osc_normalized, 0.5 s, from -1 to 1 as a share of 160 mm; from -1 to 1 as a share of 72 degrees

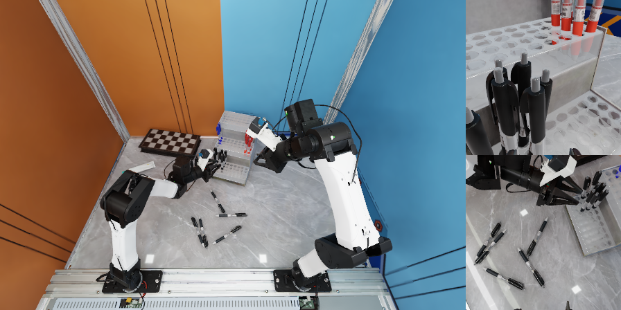R 264 -138 397, 36 56 -74, 83 -56 -3, 27. L 455 18 126, 59 -78 -21, -79 -61 0, 33. Camera -126 -55 878, 65 0 -76, 0 -100 0

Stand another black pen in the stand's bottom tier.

[0.000, 0.000, 0.000, 0.000, 0.000, 0.000, 0.42, -0.311, -0.167, -0.229, 0.504, -0.040, -0.214, 0.29]
